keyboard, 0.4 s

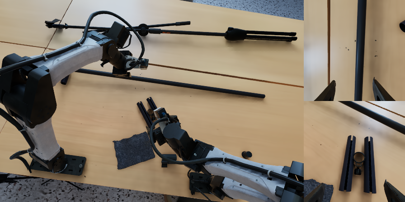R 76 646 195, -41 60 68, 85 -2 53, 91. L -52 603 430, 36 90 24, -7 29 -95, 55. Camera 716, 7 91 42, 100 -8 0

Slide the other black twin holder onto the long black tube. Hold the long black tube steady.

L> d56 f22 w6 k11 e2 l3 x1
